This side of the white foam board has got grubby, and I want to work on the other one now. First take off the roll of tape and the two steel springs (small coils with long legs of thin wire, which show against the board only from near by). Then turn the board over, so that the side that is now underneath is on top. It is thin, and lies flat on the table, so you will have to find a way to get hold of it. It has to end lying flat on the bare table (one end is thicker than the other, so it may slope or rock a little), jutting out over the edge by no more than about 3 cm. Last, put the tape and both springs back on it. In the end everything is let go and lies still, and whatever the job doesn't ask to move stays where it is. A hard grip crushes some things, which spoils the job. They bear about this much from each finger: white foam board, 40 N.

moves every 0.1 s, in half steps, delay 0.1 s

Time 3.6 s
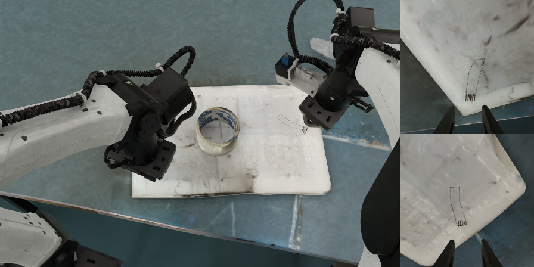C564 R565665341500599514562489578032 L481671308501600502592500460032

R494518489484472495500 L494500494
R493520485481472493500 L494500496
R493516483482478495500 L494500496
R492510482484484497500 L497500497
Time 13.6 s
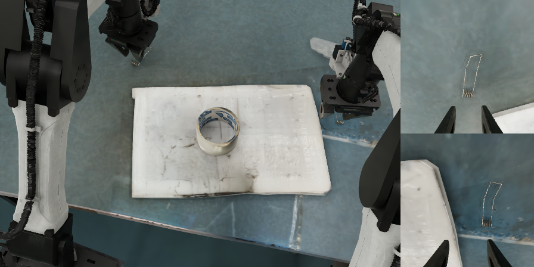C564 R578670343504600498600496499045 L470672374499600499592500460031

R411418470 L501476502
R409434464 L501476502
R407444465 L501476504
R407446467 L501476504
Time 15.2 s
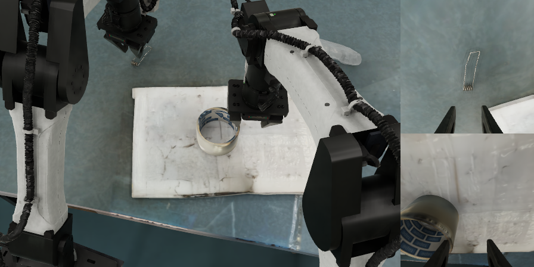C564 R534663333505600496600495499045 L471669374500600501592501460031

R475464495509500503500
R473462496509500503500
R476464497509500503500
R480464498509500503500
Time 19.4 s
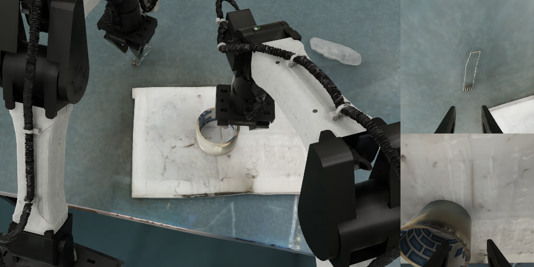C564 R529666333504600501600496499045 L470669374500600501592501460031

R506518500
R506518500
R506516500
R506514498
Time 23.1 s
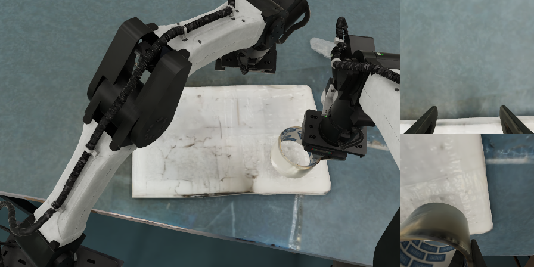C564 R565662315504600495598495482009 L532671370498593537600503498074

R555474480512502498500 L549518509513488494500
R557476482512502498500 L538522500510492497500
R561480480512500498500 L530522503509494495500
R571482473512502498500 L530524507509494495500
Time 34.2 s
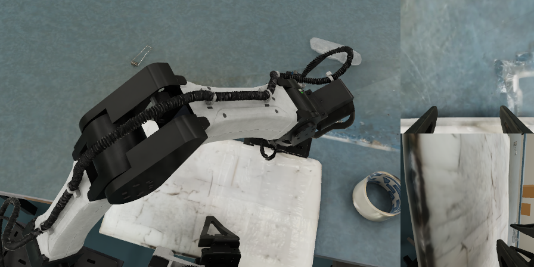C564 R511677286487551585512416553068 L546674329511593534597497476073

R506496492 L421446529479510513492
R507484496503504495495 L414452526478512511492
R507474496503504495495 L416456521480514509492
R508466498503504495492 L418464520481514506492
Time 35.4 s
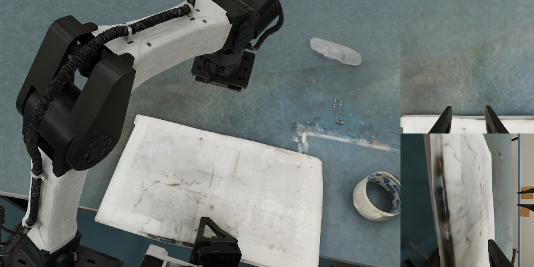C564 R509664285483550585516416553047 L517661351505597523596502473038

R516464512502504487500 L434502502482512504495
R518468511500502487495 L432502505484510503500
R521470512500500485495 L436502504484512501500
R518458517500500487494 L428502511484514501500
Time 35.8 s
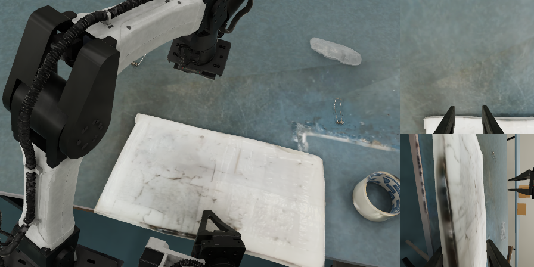C564 R510657287485550586516416552043 L506661357503598519596503471032

R509466514499498490500 L443502506484512501500
R507468515498496488492 L442504510484512501500
R509470516496496489492 L445506513483512499500
R511460522497498490495 L437514520481512500500
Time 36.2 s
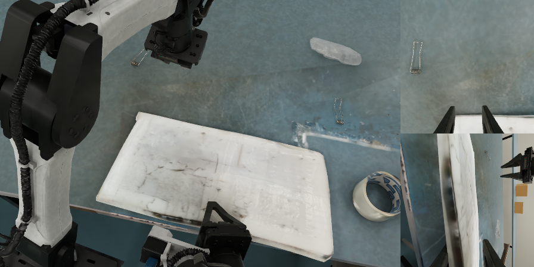C564 R511650290487549586515415551034 L495660362501599517595504469032

R506466517498496492500 L447524511479510500500
R502482508498496492495 L444538510477512501500
R499498498497494490495 L446542507475514502500
R501502497498496492492 L445542511475514502500
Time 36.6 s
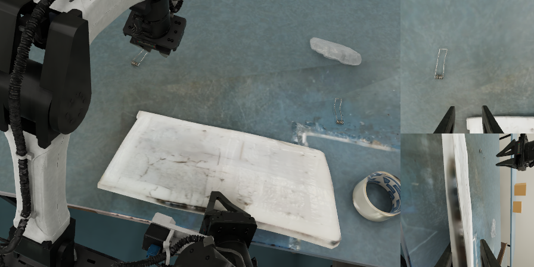C564 R512646292487550586515415551028 L485660368500599515595504468032

R500498500498496494492 L452536507477512501500
R498496501501498496492 L461540498479510498500
R498496501501498496492 L474544491479510498500
R498496501501500496492 L482548489480510498500
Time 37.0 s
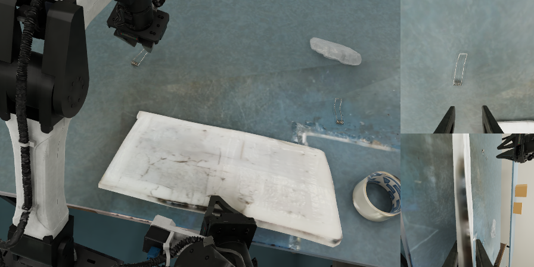C564 R512646292487550585513415552017 L476663373498599511594505465032

R501496502499500498494 L484546490480508498500
L486542490482506495500
L489536491484506495500
L490534489484504495500
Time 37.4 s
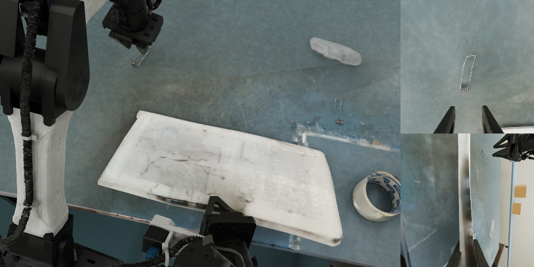C564 R512645292487551585512415552012 L473667375497600508593505463032

L492534488484504495500
L494534487486504494500
L494534487484504495500
L497530484486504494500
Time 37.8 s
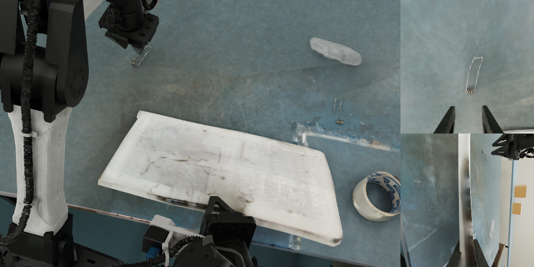C564 R512645292487551585512415552012 L471668376497600507592505462032

L501530483486504494500
L504526480486502494500
L504526480486502494500
L504526480486502494500
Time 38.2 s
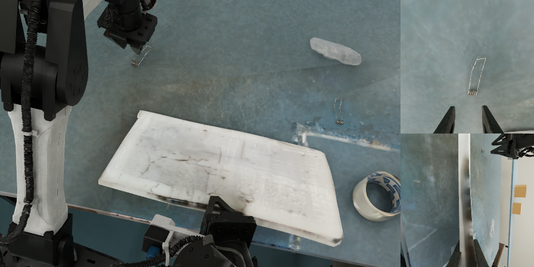C564 R512645292488551585512415552012 L470669377497600507592505462032

L505526482486502494500
L503522482488502495500
L501514485491502497500
L501504489
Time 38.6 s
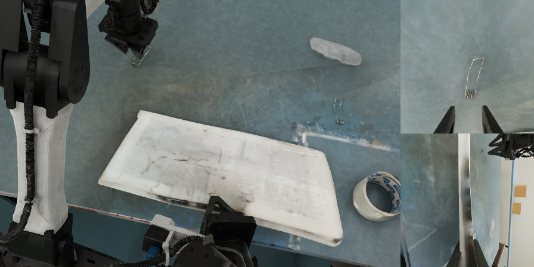C564 R512645292488551585512415552012 L470671375499600503592502461032

L499502492
L498500494
hold
hold
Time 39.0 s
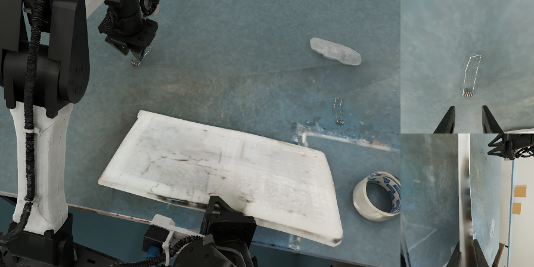C564 R512645292488551585512415552012 L471672374500600501592500460032

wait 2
R495474516490510503500
R491448532481520506500
R489432545474528510500
R495438544468532512500
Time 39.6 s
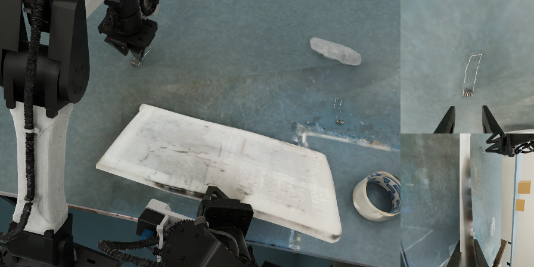C564 R511639297492554583517418555012 L471671374500600501592500460032

R505460536463532510500
R510472530459532509500
R512476530460532513500
R514476529461532515500
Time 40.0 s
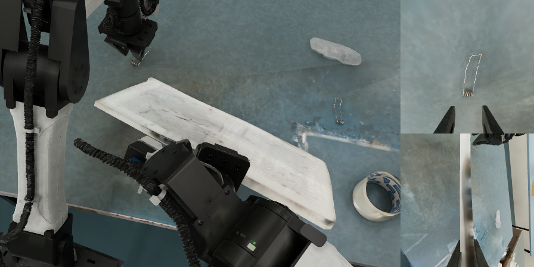C564 R509628307501566575535429561012 L471671374500600501592500460032

R515480529461532517500
R515482527461532517500
R516486524462532519500
R518488524462532520500
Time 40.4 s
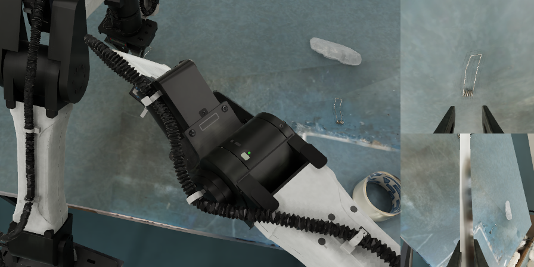C564 R511621316506577563554444563012 L471672374500600501592500460032

R521494520463532522500
R523496520464532524500
R522500516466530526500
R521502514467530527500
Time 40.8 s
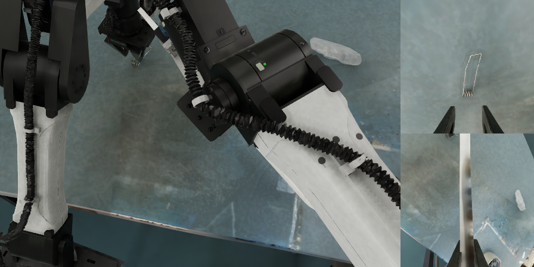C564 R515617325505586551573462557012 L470672374500600500592500460032

R521506514468530531500
R521510514471530533500
R521514512471530533500
R520516510473530534500
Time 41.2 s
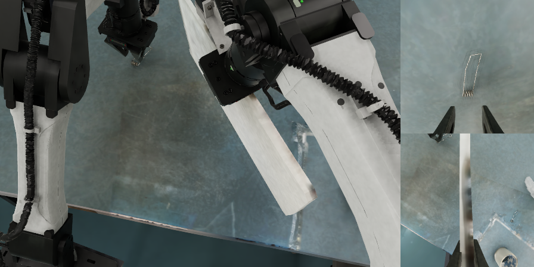C564 R521616330500591541587480545012 L470672374500600500592500460032

R518516509476530537500
R518518509479530538500
R516520510481530540500
R512520511484530541500
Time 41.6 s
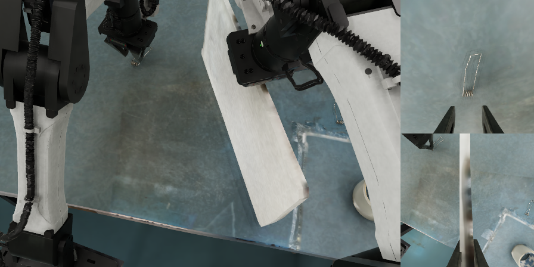C564 R528617334491593534596499528012 L470672374500600500592500460032

R512526511488530542500
R511532513490530541500
R510536511495530544500
R508518512502530546500
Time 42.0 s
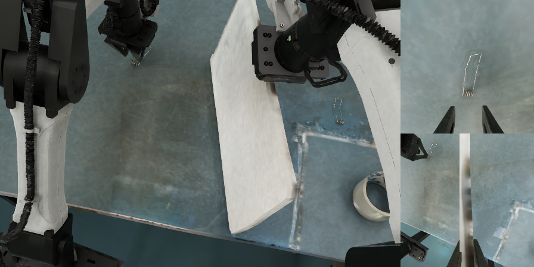C564 R533624335480594529598518508012 L470672374500600500592500460032

R507512510509528548500
R509514508513528548500
R510526505516522550500
R510536505517518551500
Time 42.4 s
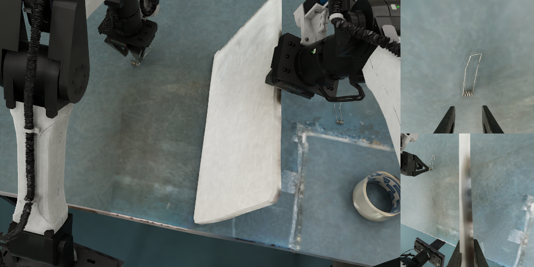C564 R538630335467588533592538490012 L470672374500600500592500460032

R510550505517510553500
R510560505517502553500
R501542504515496539500
R508542499516492537500
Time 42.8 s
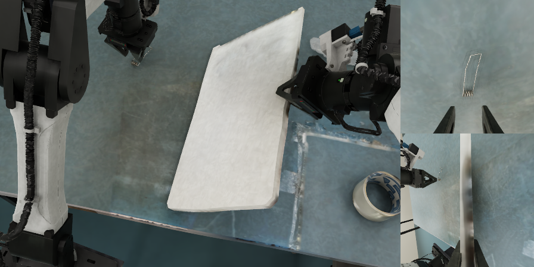C564 R544640334451576542578560482012 L470672374500600500592500460032

R520548496517492539500
R517546493514490536500
R523554493512490524500
R519564494512488511500
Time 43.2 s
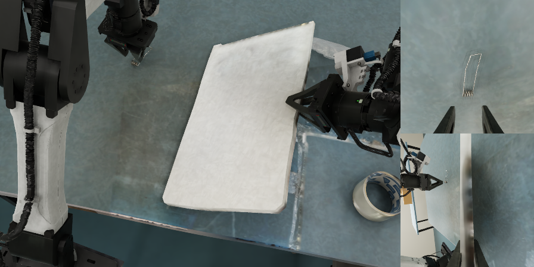C564 R549647334440565546566573483012 L470672374500600500592500460032

R509556489508488506500
R508576487507488502519
R512592486504490499519
R510590484503490497511
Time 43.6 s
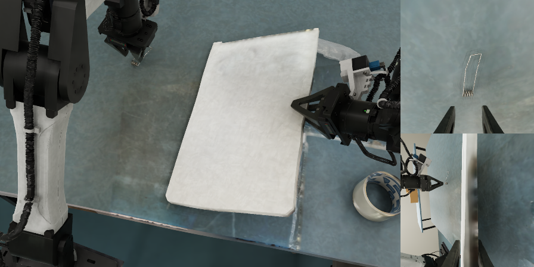C564 R552654334436561547563577486025 L470672374500600500592500460032

R508578487506492498506
R501560491510490497506
R498556492508490499500
R495554491506492500500
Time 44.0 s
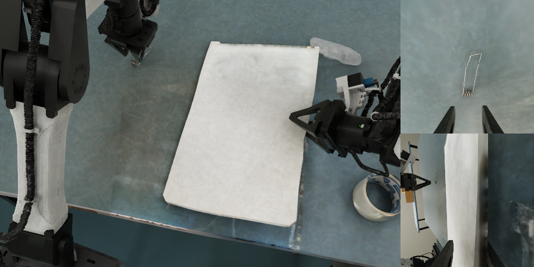C564 R555664333436562546564576486035 L470672374500600500592500460032

R494542487504492501500
R491536486504492501509
R490532489506492500509
R489536487505492503500
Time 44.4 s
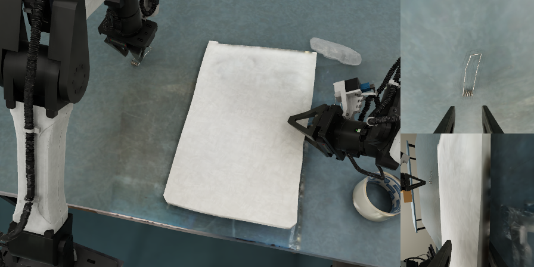C564 R556669334437562546564576487042 L470672374500600500592500460032

R488538483503492503500
R489538485503494503500
R488534483503494503500
R487528485503492503500
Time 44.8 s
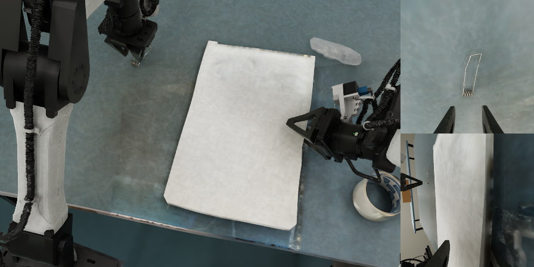C564 R556672334437562547564575487044 L470672374500600500592500460032

R487522485503492503500
R487518485501492504500
R487514485503492503500
R487514485503494503500
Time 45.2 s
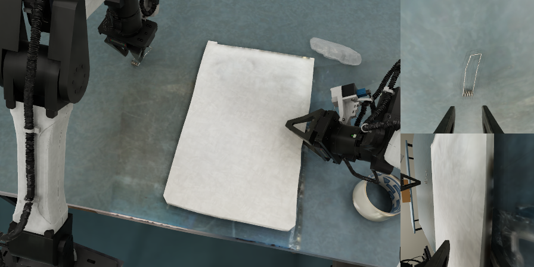C564 R556674334437562547564575487044 L470672374500600500592500460032

R487514485503494503500
R487512485501494504500
R491508490501494504500
R492502494
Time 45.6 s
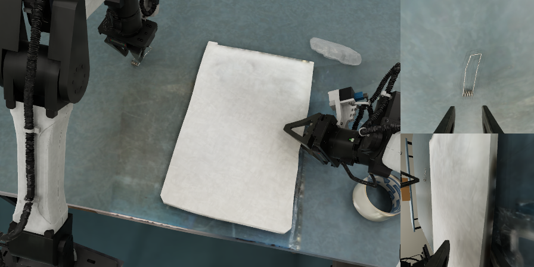C564 R555675333436561546564576489044 L470672374500600500592500460032

R494500496
R497498497
hold
hold
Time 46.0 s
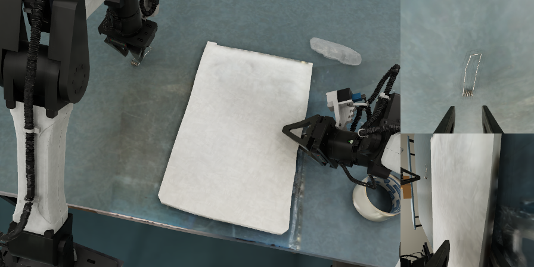C564 R555676332435560545564576490044 L470672374500600500592500460032

hold
R512498498
R526500496
R537500492
R544498492
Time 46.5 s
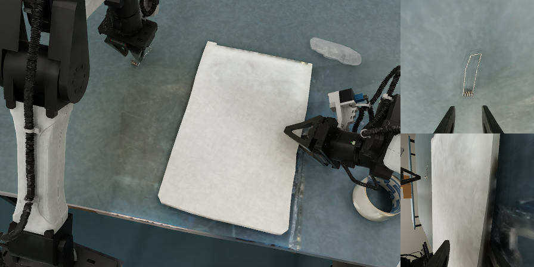C564 R556676332435560546564576491044 L470672374500600500592500460032

R544470488493500492500
R544442482486498483500
R552432466478498471500
R563428453475500460500
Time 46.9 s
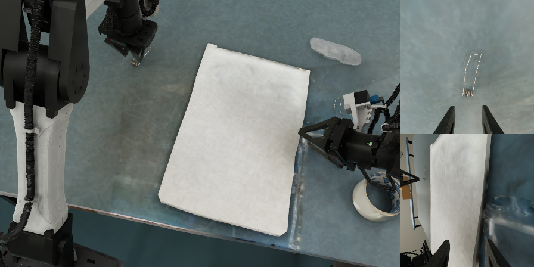C564 R563673330436563545565575489044 L470672374500600500592500460032

R572434437471500455500
R575446427467500456500
R561464434469500464500
R559470429469500464500
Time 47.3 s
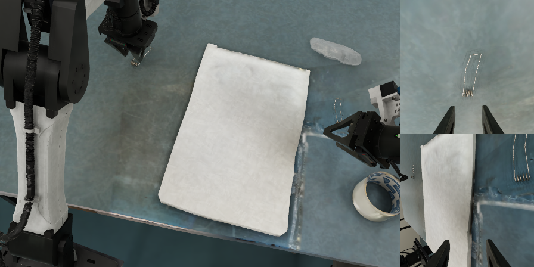C564 R574664325448576539577561482044 L470672374500600500592500460032

R563468423469498462500
R563464434473498462500
R571462433475500460500
R573464426472498459500
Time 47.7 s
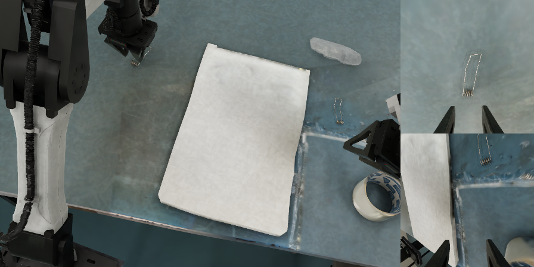C564 R582662317459586530584548476044 L470672374500600500592500460032

R564468431475498462500
R569468427472500459500
R571470427471500457500
R561470436475500462500
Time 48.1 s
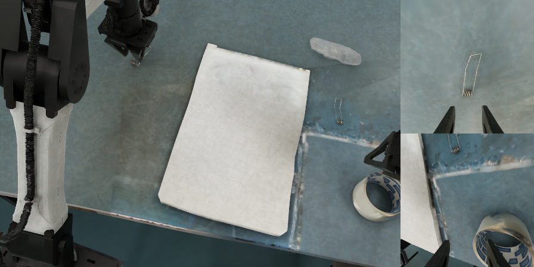C564 R591661309472594521590533472044 L470672374500600500592500460032

R561474441475500462500
R554478445475498462500
R552478447477500461500
R542476455481500468500
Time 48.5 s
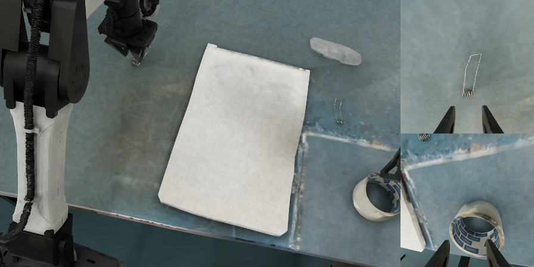C564 R598661303484598512594519470044 L470672374500600500592500460032

R537480459483502472500
R532488462484502476500
R528492464484502476500
R527496466486502477500
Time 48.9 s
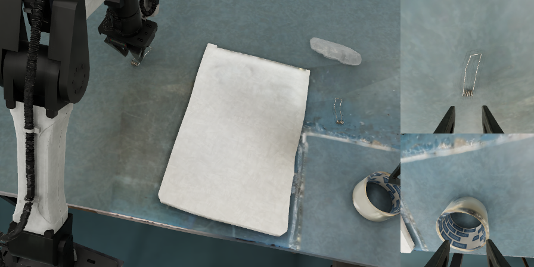C564 R601661301492599507595510470044 L470672374500600500592500460032

R526496469486502477500
R527496472488502476500
R527494474490502476500
R526490477491502480500
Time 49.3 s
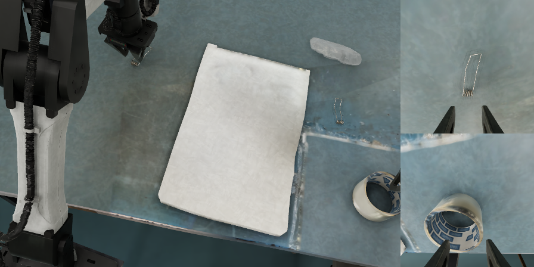C564 R603663299496600503595505470044 L470672374500600500592500460032

R523484480494502481500
R520480485494502483500
R518480484495502485500
R516480484495502485500
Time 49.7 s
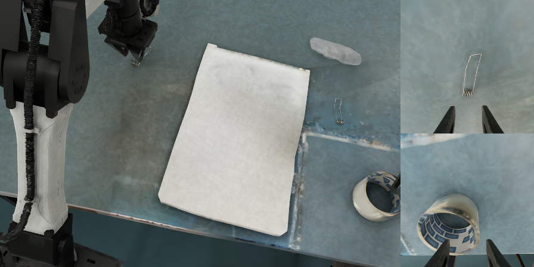C564 R603664298498600502595502470044 L470672374500600500592500460032

R516480484495502485500
R514482485494502487500
R510488486495502491500
R505496490495502497500
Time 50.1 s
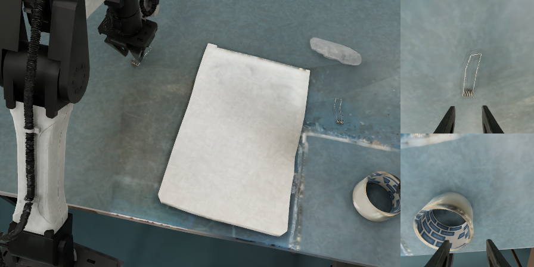C564 R605662297504600502595497470044 L470672374500600500592500460032

R499498492
R496498495
R495500497
R497498499
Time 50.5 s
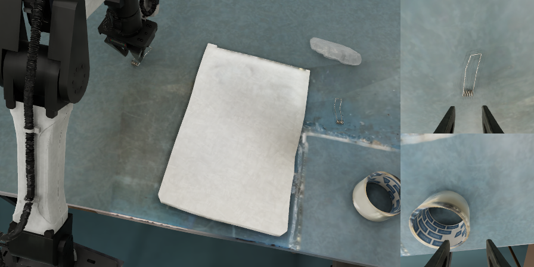C564 R606662296505600500595495470044 L470672374500600500592500460032

hold
hold
hold
R501498504
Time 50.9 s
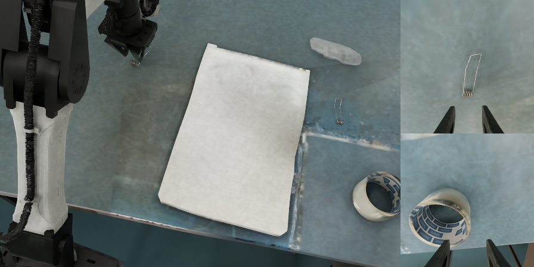C564 R605662296504600499595496470044 L470672374500600500592500460032

R501498504
R501498504
R501498504
R501498504
R501500504
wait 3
R501518504 L501512502500498500500
R504530505 L501520502500496500500
R504540505 L501526504
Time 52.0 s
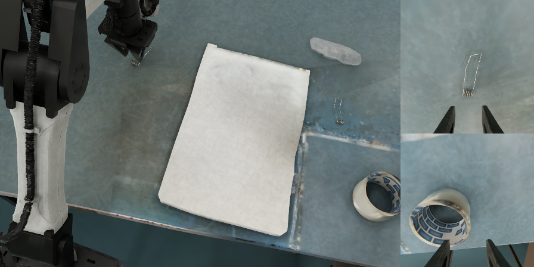C564 R605661296505600499595496470044 L470672374500600500592500460032

R501542504 L501524504
R500548500 L502526506500494500500
R497552499 L501528504500494500500
R497554499 L501532502498494501500
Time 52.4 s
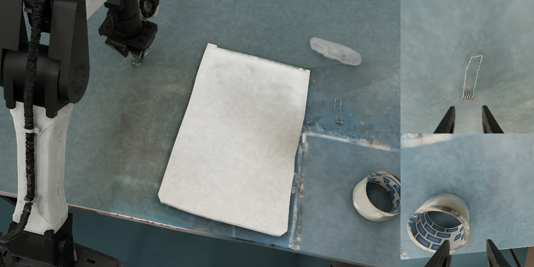C564 R606663297506600501595495469044 L471673374500600501592500461032

R497552497 L501534502
R497550499 L501532504
R497550499 L503536501498494501500
R497548497 L502538499496494501500
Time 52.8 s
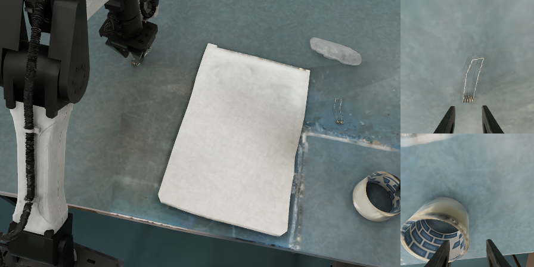C564 R607666297506600501595495469044 L471674375500600502593501462032

R494542496 L502536499496496501500
R494536496 L502532499
R494534496 L502532499
R494534494 L501532497
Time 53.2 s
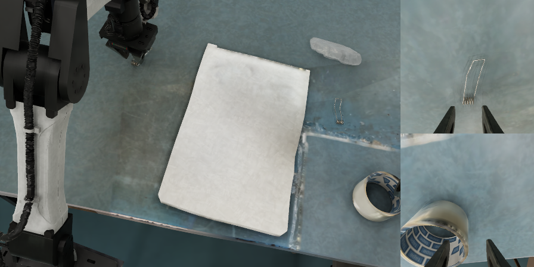C564 R607668298506600502595495469044 L471675375500600502593501463032

R494534494495500504500 L501530497
R494528494 L501530497
R497514497 L501528496494498502500
L501520496
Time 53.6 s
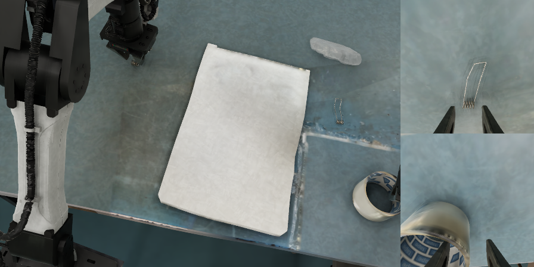C564 R606672297504600499595496469044 L471677375500600502593501464032

L501508497
hold
hold
hold
